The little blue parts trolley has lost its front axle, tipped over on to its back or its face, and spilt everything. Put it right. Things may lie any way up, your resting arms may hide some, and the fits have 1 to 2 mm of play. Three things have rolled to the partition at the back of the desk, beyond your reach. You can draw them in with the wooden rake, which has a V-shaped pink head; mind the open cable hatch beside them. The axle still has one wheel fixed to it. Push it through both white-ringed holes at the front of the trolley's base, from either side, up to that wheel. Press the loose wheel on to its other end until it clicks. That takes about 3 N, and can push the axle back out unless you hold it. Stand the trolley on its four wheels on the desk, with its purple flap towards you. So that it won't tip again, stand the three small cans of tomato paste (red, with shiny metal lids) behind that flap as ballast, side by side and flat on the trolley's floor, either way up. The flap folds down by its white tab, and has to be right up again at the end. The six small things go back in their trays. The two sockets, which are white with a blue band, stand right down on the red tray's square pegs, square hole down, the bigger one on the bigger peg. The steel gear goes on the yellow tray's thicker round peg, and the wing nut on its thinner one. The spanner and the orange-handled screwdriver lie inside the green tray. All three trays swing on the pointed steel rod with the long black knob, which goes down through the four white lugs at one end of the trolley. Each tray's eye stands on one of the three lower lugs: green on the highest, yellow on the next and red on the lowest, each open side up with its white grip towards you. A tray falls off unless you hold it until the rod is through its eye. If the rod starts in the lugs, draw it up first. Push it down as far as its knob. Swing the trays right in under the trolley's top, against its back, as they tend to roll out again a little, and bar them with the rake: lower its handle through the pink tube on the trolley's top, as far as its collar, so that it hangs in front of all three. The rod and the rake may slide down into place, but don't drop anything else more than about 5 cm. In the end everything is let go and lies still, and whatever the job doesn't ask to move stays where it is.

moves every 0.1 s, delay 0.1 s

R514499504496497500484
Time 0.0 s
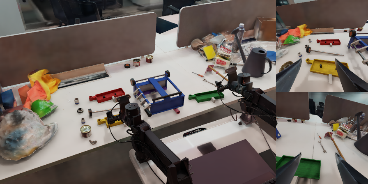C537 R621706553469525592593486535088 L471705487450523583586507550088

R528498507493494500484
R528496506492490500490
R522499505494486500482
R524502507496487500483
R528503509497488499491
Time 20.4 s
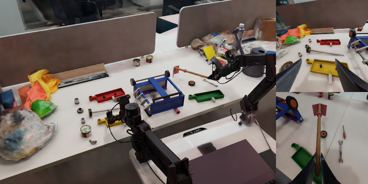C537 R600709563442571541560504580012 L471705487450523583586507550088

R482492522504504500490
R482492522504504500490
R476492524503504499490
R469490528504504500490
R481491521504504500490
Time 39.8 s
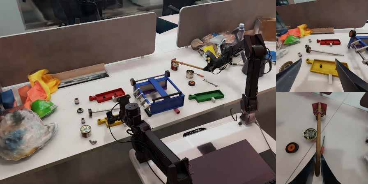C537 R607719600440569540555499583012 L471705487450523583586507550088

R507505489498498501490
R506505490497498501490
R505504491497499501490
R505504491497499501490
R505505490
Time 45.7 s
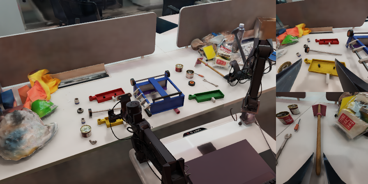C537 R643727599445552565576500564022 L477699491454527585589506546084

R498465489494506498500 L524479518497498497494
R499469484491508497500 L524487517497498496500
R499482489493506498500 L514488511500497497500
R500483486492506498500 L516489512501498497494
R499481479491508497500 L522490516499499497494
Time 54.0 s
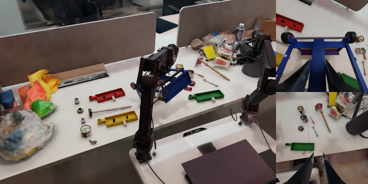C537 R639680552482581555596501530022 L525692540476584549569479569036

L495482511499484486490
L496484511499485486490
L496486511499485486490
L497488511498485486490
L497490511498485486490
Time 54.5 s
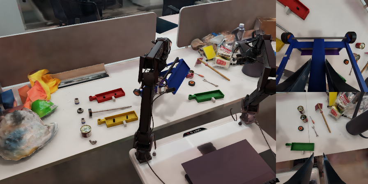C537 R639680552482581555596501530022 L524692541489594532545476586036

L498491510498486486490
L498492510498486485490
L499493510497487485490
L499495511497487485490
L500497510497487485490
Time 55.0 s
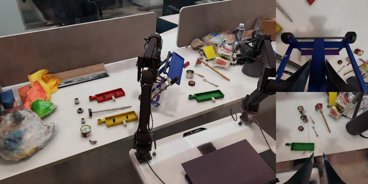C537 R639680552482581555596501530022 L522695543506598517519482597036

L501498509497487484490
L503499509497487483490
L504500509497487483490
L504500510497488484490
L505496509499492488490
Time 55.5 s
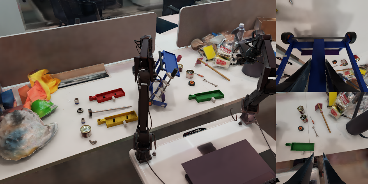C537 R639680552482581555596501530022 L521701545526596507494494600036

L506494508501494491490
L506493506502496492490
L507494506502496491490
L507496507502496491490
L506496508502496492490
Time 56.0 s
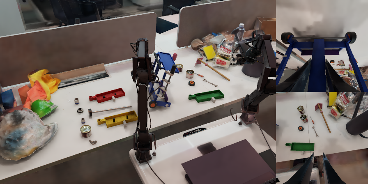C537 R639680552482581555596501530022 L521703545534594504485501599036

L506495508503496493490
L507492507504498494490
L506490507504499496490
L505489506504500498490
L505488505504500498490
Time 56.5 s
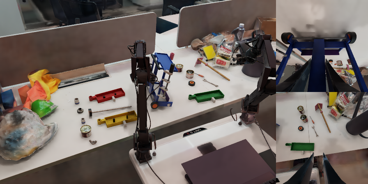C537 R639680552482581555596501530022 L521705546539592505481503598036

L505489505504500498490
L505489505504500498490
L505489505504500498490
L504491504504500498490
L503493503503500499490
L501495502
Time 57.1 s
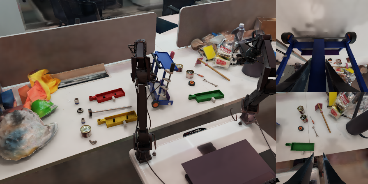C537 R639680552482581555596501530022 L522703547540591508481500598036

L501498500
hold
hold
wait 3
L500505500500500498490
L500508500501500497490
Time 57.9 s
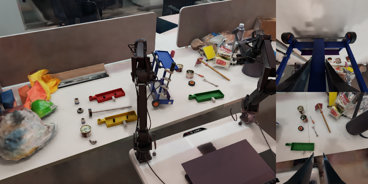C537 R639680552482581555596501530022 L522703547540591508481499598036

L500510501501500497490
L500506501
L499505502501501498490
L499506501501501497490
L500508501501501496490
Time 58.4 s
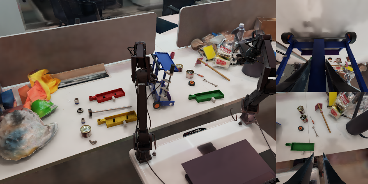C537 R639680552482581555596501530022 L523706547544589509481500598036

L500508500
L500504501501500498516
L499501500500500499516
L497503500500500501513
L492511499498500505500
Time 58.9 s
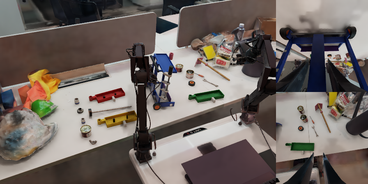C537 R639680552482581555596501530022 L525704548551585512481498598050

L491513498497500506500
L491513498497499506500
L492512498497499506500
L494510499498500504500
L497507499
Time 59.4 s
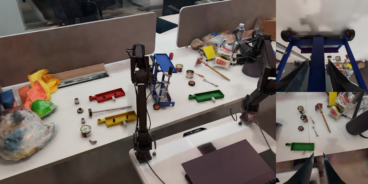C537 R639680552482581555596501530022 L523707547547588511481498598051

L499503499
hold
hold
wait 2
R491484500502494504505 L491484498
R483468500505488509505 L483467496
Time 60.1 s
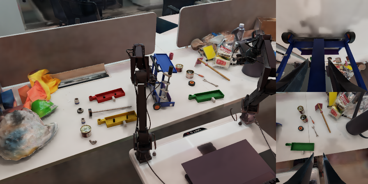C537 R638679552481581555595502531024 L522706547546588509481500598051

R471472500507484512507 L479459493501502502500
R465486498507482513505 L479463490501504503500
R474496498504487509500 L487479491500504503500
R472499501506488509505 L487486485502507507500
R464502502507486511505 L483487480504511511500
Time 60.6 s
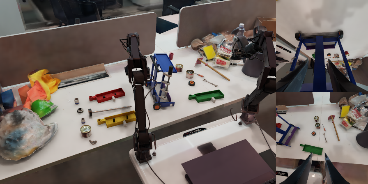C537 R626672552457571556585512551033 L513692544542590509486496599051

R472500501505489509500 L487487484504509509500
R473501502506489509505 L486486483505509509500
R467505501507488511505 L483489479505510511500
R471504501505489510500 L485488482505509510500
R471503502506489510505 L484488483506509510500
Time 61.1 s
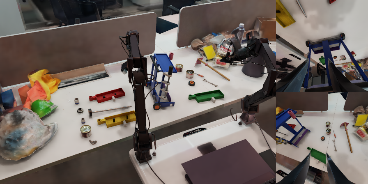C537 R612674552437559551572518567039 L507687535529595510503489599051

R466507502507488510500 L482490479505511511500
R469507500505489509500 L484490482505509510500
R470505502506490510505 L483490482506509510500
R466507501507488511505 L482491480506510511500
R469507500506489510500 L483491482506510511500
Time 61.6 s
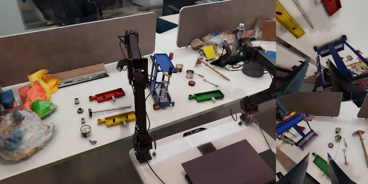C537 R598680552422546542556522580047 L500684524517598511519485597051

R468506501507489510505 L483491482506510511500
R466508501507488511505 L482492480506511511500
R468508500506489510500 L482492482506509511500
R468506500507489510505 L482492482506509511500
R465507500508488511505 L482493481506510511500
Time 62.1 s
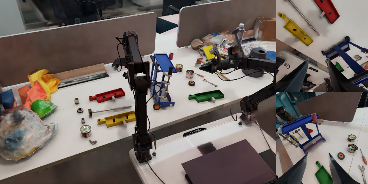C537 R583686552410532531538521590054 L492681514504598517536483592051

R467509500507489510500 L482493481506510511500
R468507499508489510505 L481493481506510511500
R466508499508488511505 L480493480506510511500
R467509498508488511500 L481493481505510511500
R467508497508489511500 L481494481506511512500
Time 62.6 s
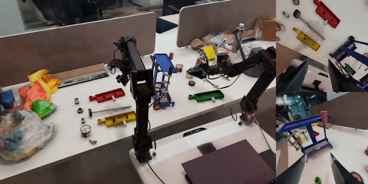C537 R567694552403517515518518597060 L484678503492597524552483584051

R466507497508489511500 L481495480506511512500
R467508497508489511500 L480494480506510512500
R467507497508489511500 L480494481505510512500
R466508496508489511500 L480496480505510511500
R466509495507489511500 L480496480505511511500
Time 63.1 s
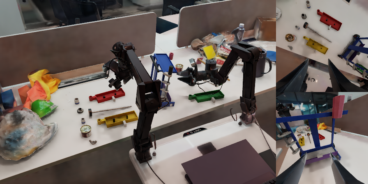C537 R551702552400503499499511599060 L476677491481593532566488574051

R479504496505492508500 L487496489504508508500
R479504495505493507500 L488498490505508508500
R473506495505492508500 L484499485505509509500
R469512493504491508500 L482498481505509510500
R477508494503493506500 L486497488505509508500
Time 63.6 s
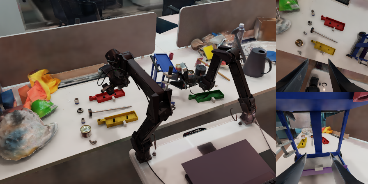C537 R537707550402492485484503599060 L469677481474588539575493566051

R490501496502497504500 L488500491504508507500
R498497498 L488501491504507507500
R500497499 L489501491503506506500
L490500494503506505500
L491500497503505505500
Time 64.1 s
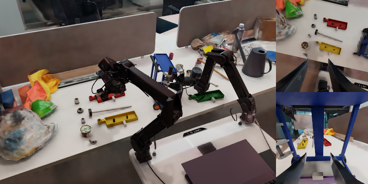C537 R535708549402489482481501598060 L464679475471585543580496560051

L493499498503504504500
L493498499503504504500
L493498499503504504500
L493499498503504504500
L494498498503503504500
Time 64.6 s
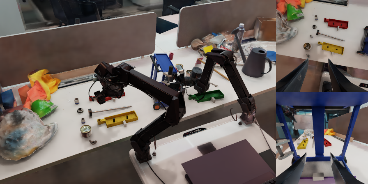C537 R535707549402489481481500598060 L462680472470584546582498557051

L496498501503502503500
L497497503503502502500
L497497504502502502500
L497496504
L497496504
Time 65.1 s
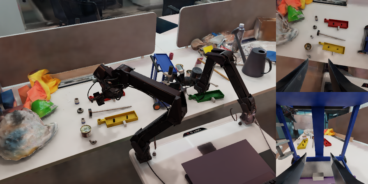C537 R535707549402489482482501598060 L462681471470583547583499555051

L497496504
L498497503
L499498502
L500498501
hold
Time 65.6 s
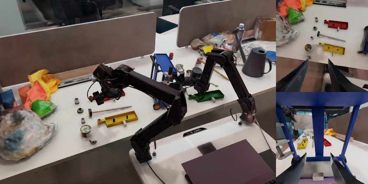C537 R535707549402489482482501598060 L461680472469582548584499555051

hold
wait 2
R488499498
R477498496
R479499496
R483501498500500498500
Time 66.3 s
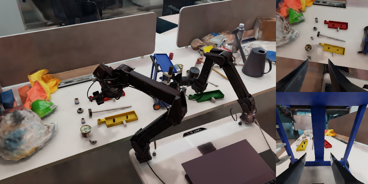C537 R529706547403488481481501598060 L461680472469582548584499555051

R484501499
R484501499
R487501497
R491502500
R492501501
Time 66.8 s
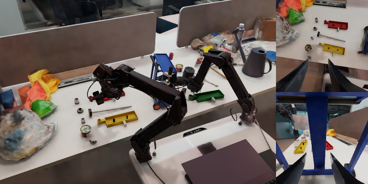C537 R523706547402489481481500598060 L461680472469582548584499555051

R492501500
R491501499
R492501499
R493501499
R496502500500499499460
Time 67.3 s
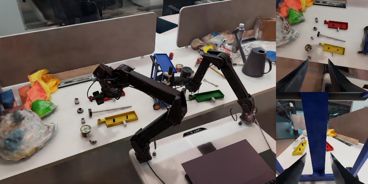C537 R519705546402489481481501598060 L461680472469582548584499555051

R498502501500499499460
R500502501500499499472
R500501500500500499485
R500501500500500499485
R500502500500500499485
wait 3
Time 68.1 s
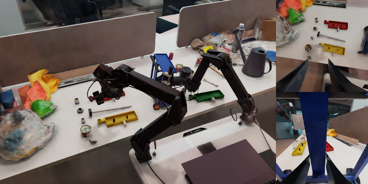C537 R519706546402489481481501598036 L461680472469582548584499555051

hold
hold
hold
R500491500
R500481500
R501465499497504495490
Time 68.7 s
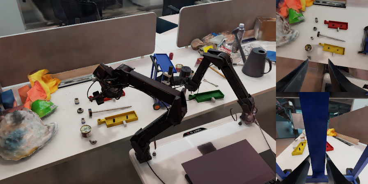C537 R519706546402493481481501598036 L461680472469582548584499555051

R502449498493508491490
R501448497493511490490
R501455496495511490490
R503470495494511488490
R503476495493511487490
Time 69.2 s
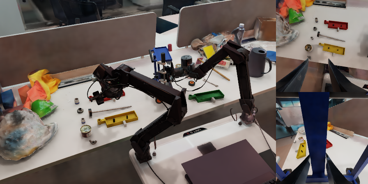C537 R521695544402518496499518598036 L461680472469582548584499555051

R502474495494510489490
R500471495495510491490
R500472495495510492490
R499474494494511492490
R498477495493511492490
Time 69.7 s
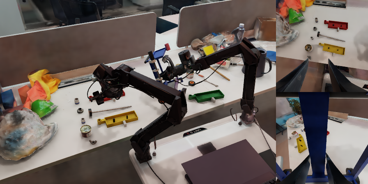C537 R525696541413548508523526594036 L461680472469582548584499555051

R497477495493511493490
R497479495493511493490
R497480495493512493490
R495483495493512493490
R495489495493512492490
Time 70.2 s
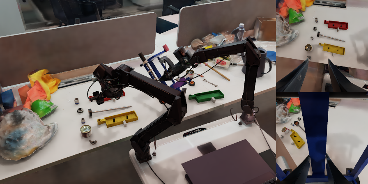C537 R529697537431571515547527584036 L461680472469582548584499555051

R495494495492512491490
R495495495492513491490
R494496495492513492490
R495498495493513492490
R495502495493513491490
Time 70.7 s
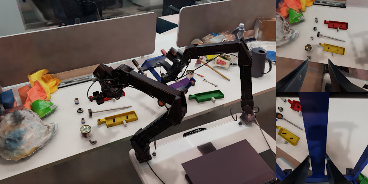C537 R532703533456589515567521571036 L461680472469582548584499555051

R495506495492513490490
R495509495492514490490
R496512494493514490490
R496517494493513489490
R496519495493512490490
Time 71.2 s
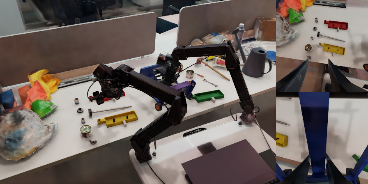C537 R535713529483598508583509555036 L461680472469582548584499555051

R495511498496509495490
R494507499497507498490
R491504500498506500490
R490507500498506501490
R492506499498505501490
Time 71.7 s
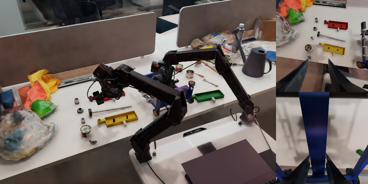C537 R536722528497600503588501547036 L461680472469582548584499555051

R492502500499504502490
R491500501499504502490
R491499501500504502490
R492500501499503502490
R492500500499503502490
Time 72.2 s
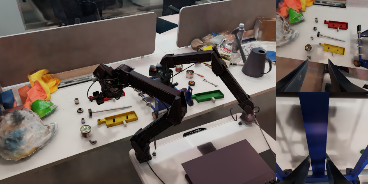C537 R536726528502600501590498544036 L461680472469582548584499555051

R491499500500503503490
R492496501500503504490
R491493501501502504490
R491493501501502504490
R491493501501502504490
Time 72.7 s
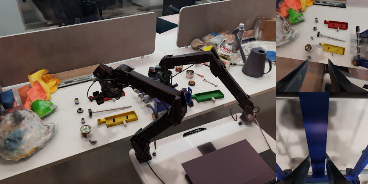C537 R536728528503600500590497543036 L461680472469582548584499555051

R492493501501501504490
R493494501500501504490
R495495500
R497496500
R498496501
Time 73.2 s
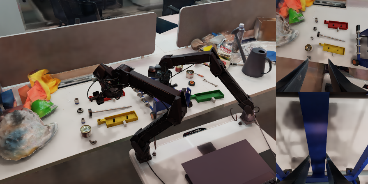C537 R535727528501600500591499542036 L461680472469582548584499555051

R498496500
R499498500
hold
hold
hold
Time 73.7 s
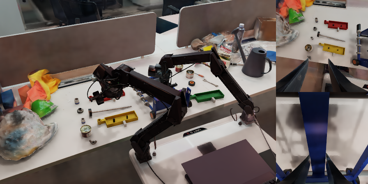C537 R534726528499600500591500542036 L461680472469582548584499555051

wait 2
R500504500
R500507500
R501509500
R501509500
R500509500
R500509500
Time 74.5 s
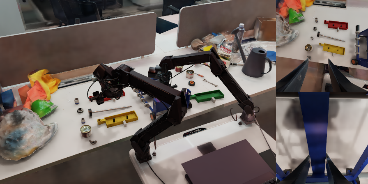C537 R534729528499600500591501542036 L461680472469582548584499555051

R500507500
R501505500499500499516
R500503500499500499516
R501503500500500499512
R504507499500500497500
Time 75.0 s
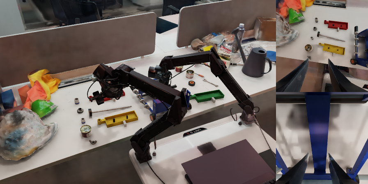C537 R533729528497600500591503541050 L461680472469582548584499555051

R505508499500500497500
R505508499500500497500
R504507499
R502505500
R502503500
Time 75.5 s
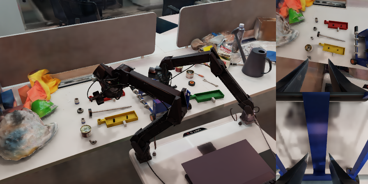C537 R534730528498600500591501541050 L461680472469582548584499555051

hold
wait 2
R501482500 L497485503499507500500
R501463500 L494471505497515501500
R502455505501497500500 L491476509497521502500
R506458510502494500500 L492490510496523501500
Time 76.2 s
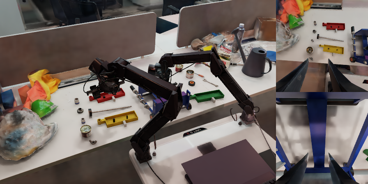C537 R534721528499600501591501542050 L458671474474582551591502542051

R513471522503489499500 L491500511496522500506
R517480531504484499500 L490503511497521501506
R514487526503486499500 L494504508498515501500
R514487527503485499506 L493506509498515501500
R515487528503483498506 L491507511497517501500
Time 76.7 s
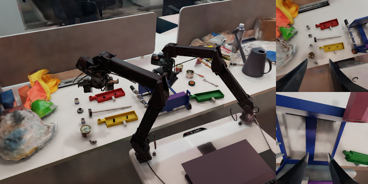C537 R540713539502600504582496557052 L453672479488585552599505515056

R512488523503486499500 L493508509498514500500
R515490525503485498500 L493509509498515500505
R518491528503482497500 L491511511498518501505
R514492521502486498500 L493510509498515500500
R515491523502485498506 L494511509498516500500
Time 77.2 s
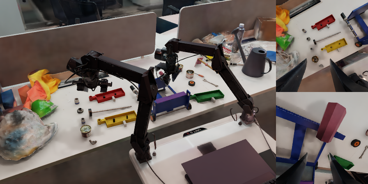C537 R548711551505600508566491574055 L447677483500587549599506491060

R519491527502483497506 L492513512498518500500
R515492520502486498500 L494512509499514500500
R517493521502486497500 L494513509498514500500
R521493525501483495500 L491513512498518501500
R516495519501487496500 L493513509498514500500
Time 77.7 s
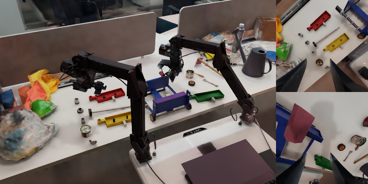C537 R556709561509599510547486587061 L441683488510589546594507467060

R518496520500486496505 L494515507498514500506
R523498523500484494505 L492516509497517501506
R518498517499487495500 L493515507497513500500
R521499518499486494500 L493516506497514500500
R525500522498484493500 L492517509497517500500
